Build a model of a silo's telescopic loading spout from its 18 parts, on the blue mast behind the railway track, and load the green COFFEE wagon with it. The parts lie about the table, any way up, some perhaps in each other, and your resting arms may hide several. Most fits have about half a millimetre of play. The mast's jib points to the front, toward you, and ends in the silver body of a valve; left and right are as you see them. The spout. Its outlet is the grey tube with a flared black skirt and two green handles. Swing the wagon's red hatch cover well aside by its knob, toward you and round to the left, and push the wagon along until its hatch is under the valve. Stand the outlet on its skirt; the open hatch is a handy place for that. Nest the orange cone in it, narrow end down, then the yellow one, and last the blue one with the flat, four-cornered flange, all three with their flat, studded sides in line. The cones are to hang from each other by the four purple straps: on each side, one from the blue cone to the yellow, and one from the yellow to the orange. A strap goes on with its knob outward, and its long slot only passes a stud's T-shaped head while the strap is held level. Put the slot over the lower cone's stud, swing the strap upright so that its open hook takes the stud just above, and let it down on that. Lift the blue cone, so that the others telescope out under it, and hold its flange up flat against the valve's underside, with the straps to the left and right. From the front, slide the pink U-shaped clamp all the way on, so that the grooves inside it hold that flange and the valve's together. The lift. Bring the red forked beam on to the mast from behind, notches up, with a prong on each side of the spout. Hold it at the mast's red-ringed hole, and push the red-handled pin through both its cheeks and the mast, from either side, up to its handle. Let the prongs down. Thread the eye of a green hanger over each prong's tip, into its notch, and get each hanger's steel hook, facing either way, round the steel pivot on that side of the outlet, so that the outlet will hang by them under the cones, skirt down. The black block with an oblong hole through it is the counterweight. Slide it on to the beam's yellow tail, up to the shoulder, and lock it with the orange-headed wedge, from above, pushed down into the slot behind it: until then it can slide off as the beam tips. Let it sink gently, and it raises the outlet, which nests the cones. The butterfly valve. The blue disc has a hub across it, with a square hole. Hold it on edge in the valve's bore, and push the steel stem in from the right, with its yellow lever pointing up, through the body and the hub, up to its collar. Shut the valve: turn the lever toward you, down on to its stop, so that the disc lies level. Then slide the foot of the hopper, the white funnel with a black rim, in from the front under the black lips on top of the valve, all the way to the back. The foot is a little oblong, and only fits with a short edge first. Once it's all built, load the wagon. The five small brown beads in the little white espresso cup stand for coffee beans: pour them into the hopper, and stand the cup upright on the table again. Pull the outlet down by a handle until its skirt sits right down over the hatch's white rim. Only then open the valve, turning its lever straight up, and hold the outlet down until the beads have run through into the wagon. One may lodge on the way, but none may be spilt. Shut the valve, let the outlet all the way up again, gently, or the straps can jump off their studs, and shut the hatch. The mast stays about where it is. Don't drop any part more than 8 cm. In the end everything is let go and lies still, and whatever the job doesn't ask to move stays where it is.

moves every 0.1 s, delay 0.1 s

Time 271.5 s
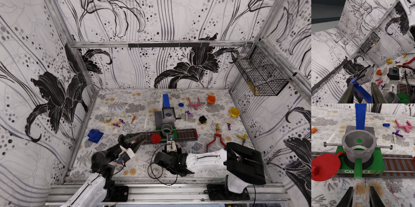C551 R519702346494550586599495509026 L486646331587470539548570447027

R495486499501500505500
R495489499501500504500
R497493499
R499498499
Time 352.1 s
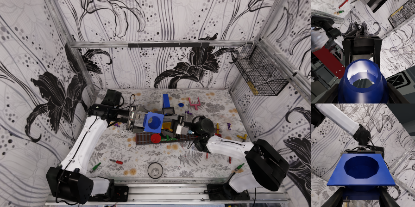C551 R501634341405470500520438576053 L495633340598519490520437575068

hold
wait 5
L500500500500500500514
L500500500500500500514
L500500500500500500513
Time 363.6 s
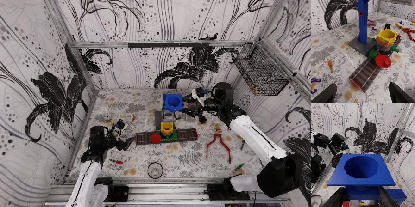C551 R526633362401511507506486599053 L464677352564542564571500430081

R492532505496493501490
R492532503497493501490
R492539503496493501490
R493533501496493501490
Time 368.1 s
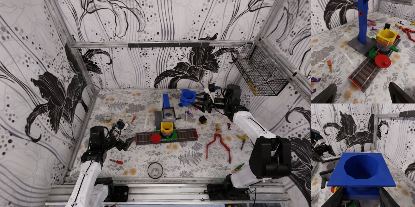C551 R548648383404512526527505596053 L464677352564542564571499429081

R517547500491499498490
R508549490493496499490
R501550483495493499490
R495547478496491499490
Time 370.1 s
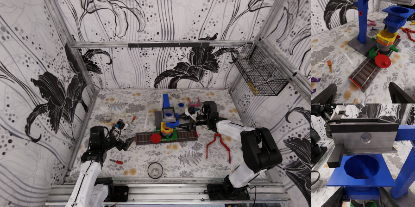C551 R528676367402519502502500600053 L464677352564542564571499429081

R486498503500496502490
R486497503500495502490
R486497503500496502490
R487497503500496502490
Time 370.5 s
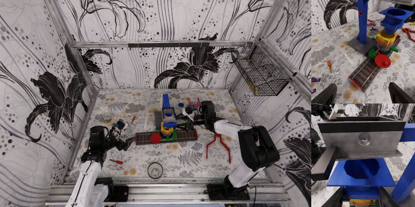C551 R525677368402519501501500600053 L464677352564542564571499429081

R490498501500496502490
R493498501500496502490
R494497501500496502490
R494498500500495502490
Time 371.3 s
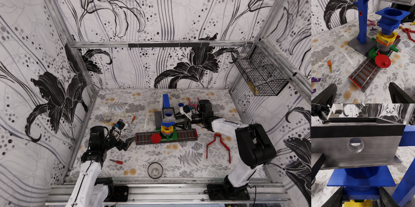C551 R522677369402518500500500600053 L464677352564542564571499429081

R499499497
hold
hold
hold
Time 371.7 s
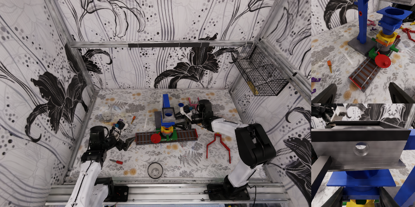C551 R522676368401517498497499600053 L464677352564542564571499429081

hold
hold
R501499500
R501496500
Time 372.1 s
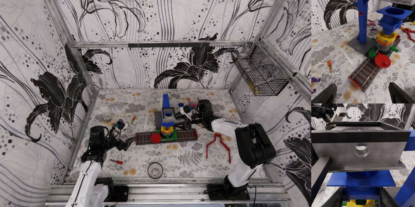C551 R522676368401517497497500600053 L464677352564542564571499429081

R501496499
R501497499
R501496500
R501496500
R501496500
R501496500
R501496500
R501495500
R501495500
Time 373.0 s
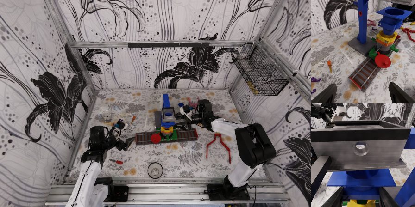C551 R522676368402517497497501600053 L464677352564542564571499429081

R501495500
R501496500
R500497501
hold
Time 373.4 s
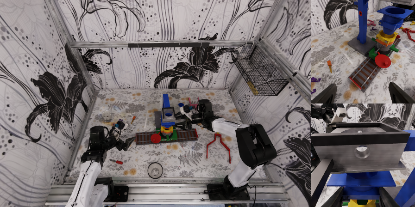C551 R522675368401517497497501600053 L464677352564542564571499429081

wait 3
R501507501
R501515500501500501490
R501515500
R501522499
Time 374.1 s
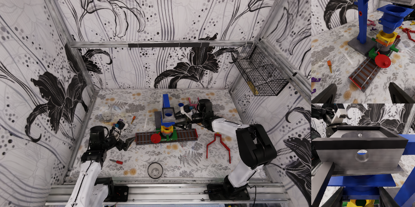C551 R522674368401516498497497600053 L464677352564542564571499429081

R501528498496499500490
R501531497495499499490
R501529496494499499490
R501526496495499499490
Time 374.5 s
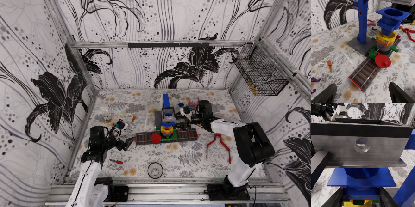C551 R522677369401515498497496600053 L464677352564542564571499429081

R501525496496499499490
R501526495495499499490
R502525495495499499490
R502524495495500499490
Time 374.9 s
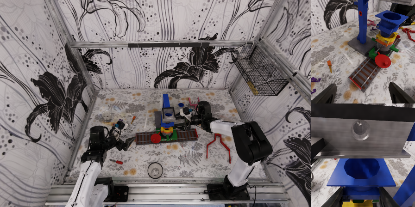C551 R522680369401515498497496600053 L464677352564542564571499429081

R502523495496499499490
R502522495496499499490
R502521495495499499490
R502520495495500499490
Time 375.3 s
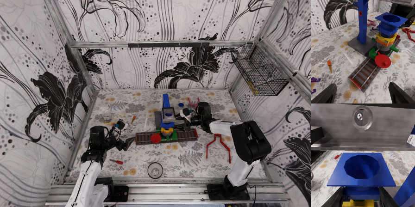C551 R522681369401515498497496600053 L464677352564542564571499429081

R501519495495500499490
R501519496495500499490
R502519496495500499490
R502517497495500499490
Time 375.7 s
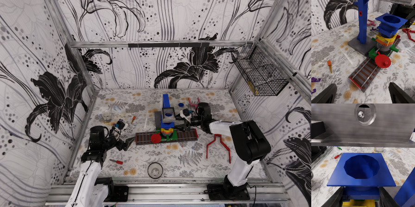C551 R522682368401515497497496600053 L464677352564542564571499429081

R501510498497500499490
R500502499
hold
hold
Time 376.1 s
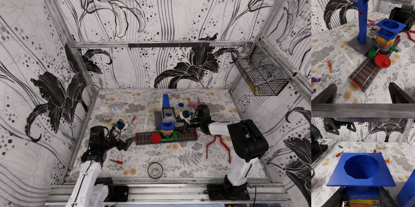C551 R522686368401516497497500600053 L464677352564542564571499429081

R500500500500500500514
R500500500500500500514
R500500500500500500513
hold
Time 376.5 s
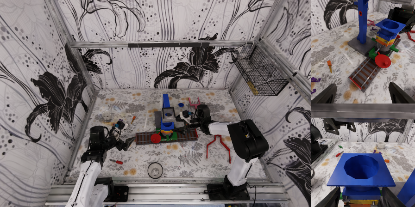C551 R522686368401516497497499600065 L464677352564542564571499429081

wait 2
R508499500
R516498500
R515498499
R516495498
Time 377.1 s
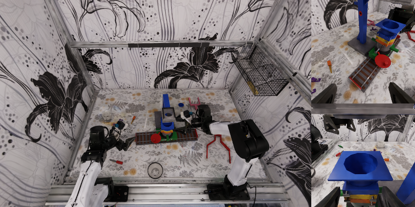C551 R524686368401516498498501600066 L464677352564542564571499429081

R513492496
R513490496
R512489498
R511488499503499501500
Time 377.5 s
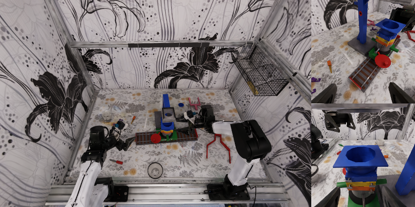C551 R529687368401516498498503600066 L464677352564542564571499429081

R509488499503498501500
R509486500504498501500
R508485501504498501500
R506486500504499501500
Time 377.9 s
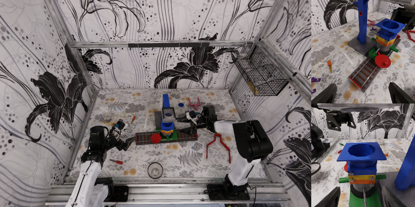C551 R532687368401517497498503600066 L464677352564542564571499429081

R503487499503499501500
R501487500503499501500
R501487500503499501500
R501487500503499501500
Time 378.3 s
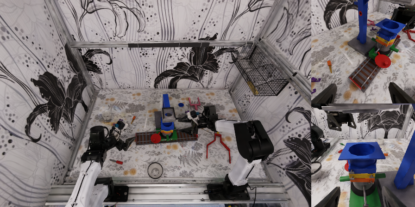C551 R533687367401517497498503600066 L464677352564542564571499429081

R500487501504499501500
R500488501504499501500
R500492501
R500497500
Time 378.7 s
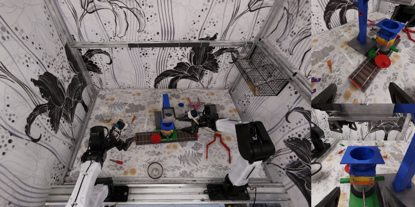C551 R533684368401516497497500600066 L464677352564542564571499429081

R500500500
hold
hold
L494508509495500507492
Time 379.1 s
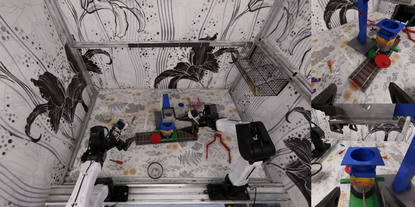C551 R533684367401516496496500600066 L464677352564542564571499429081

L488516518490499513492
L482523526486499519488
L477531526483499523492
L475532522483501525489
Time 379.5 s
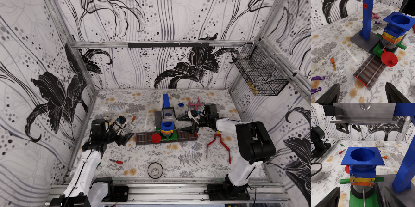C551 R533684367401516496496500600066 L462680359560554559571500429068

L474528520484503526492
L473527519484505526489
L472528518483505526492
L471528516482506526489
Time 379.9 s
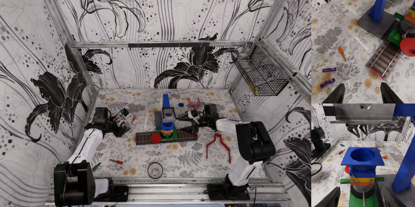C551 R533684368401516496496500600066 L455685369547574549568505427054

L471527515481507526493
L471526514480508526490
L470525513479509525493
L469526510479509525490
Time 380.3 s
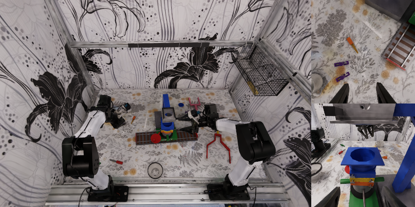C551 R533684368401516496496500600066 L448690380530589535562510422041

L468527508478509525493
L469529503477510524494
L471529500478510522500
L475525494480508518500
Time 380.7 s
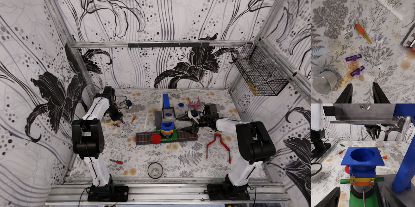C551 R533684368401516497496500600066 L441696390512597520552511416031

L479523489483507515500
L483521487485506512500
L486520487486505510500
L488519489487504509500
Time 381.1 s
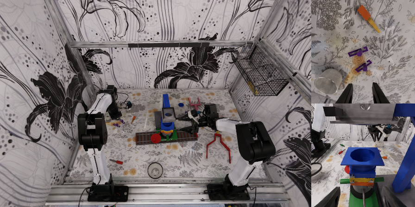C551 R533684368401516497496500600066 L436701392501600510546508412031

L489518489488503508500
L490516489489503507500
L490516489489503506500
L491516489489503506500
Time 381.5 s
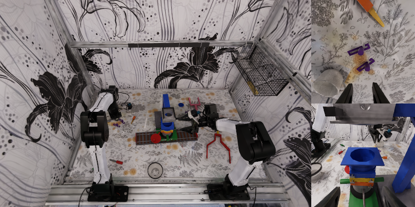C551 R533684368401516497496500600066 L434704393495600505543507410031

L492515489490502505500
L493513487490502504500
L494510486491501504500
L495509487492501503500
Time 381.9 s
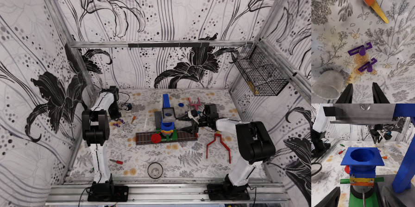C551 R533684368401516497496500600066 L432706394493600503541506409031

L496509486492501503500
L497509487492501502500
L496509487492500502500
L497508488493500502500
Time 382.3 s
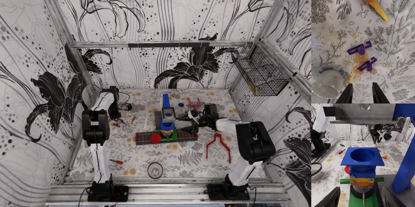C551 R533684368401516497496500600066 L432706393492600501541504409031

L498505491495500501500
L499501495
L500500497
hold
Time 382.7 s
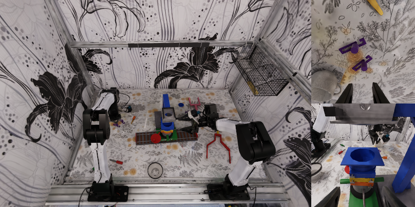C551 R533684368401516497496500600066 L431708390491599496541500409031

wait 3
L500509501
L500516501
L501521500
L501523499
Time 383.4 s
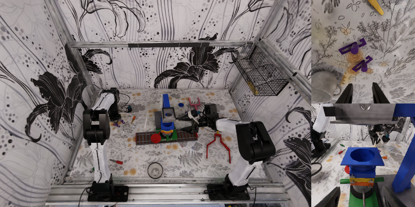C551 R533684368401516497496500600066 L431709391490599496541500409031

L501518500
L501514502
L500513501
L500514500
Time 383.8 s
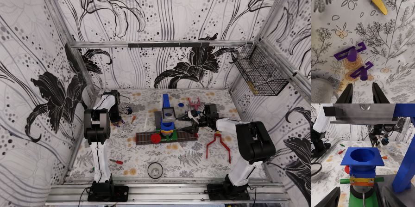C551 R533684368401516497496500600066 L431713391491599496541500409031

L500515499
L500515499
L500514499
L500511498
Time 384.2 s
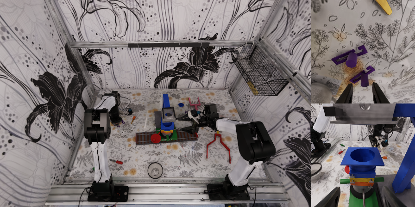C551 R533684368401516497496500600066 L431716391491599496540500409031

L500509499
L500507498
L500506498
L500506498
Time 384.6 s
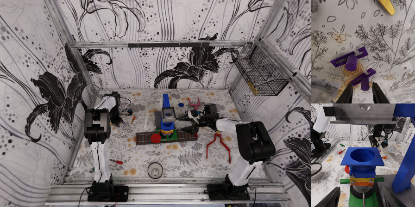C551 R533684368401516497496500600066 L431717391491599496540500409031

L500505498
L500504498
L500503499
L500502499
